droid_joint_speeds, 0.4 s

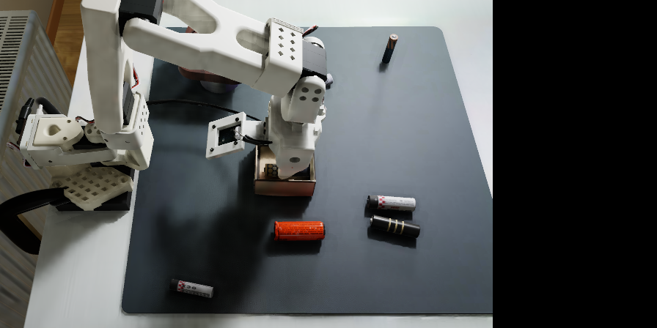R joints 4 12 14 70 96, 191 -2 31, -8 3 -100, -2 -100 -3, 18. Camera 150 -281 476, 0 52 -85, 100 -1 0

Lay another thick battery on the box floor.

[-0.09, -0.19, -0.38, 0.58, -0.47, 0.84]
